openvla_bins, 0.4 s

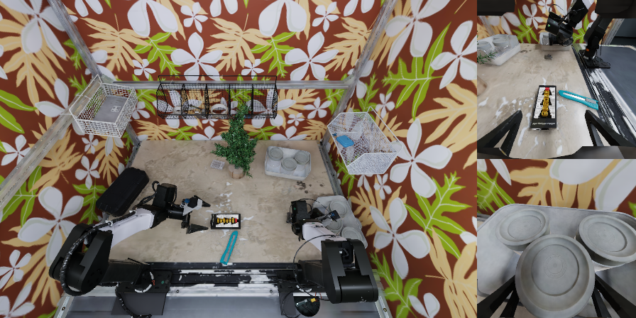R 382 286 859, 84 14 53, 25 76 -60, 89. L -132 235 816, 94 23 27, 0 77 -64, 91. Camera 906, 0 -63 -78

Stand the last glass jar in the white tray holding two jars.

117 124 118 129 129 129 251 128 128 128 128 128 128 254
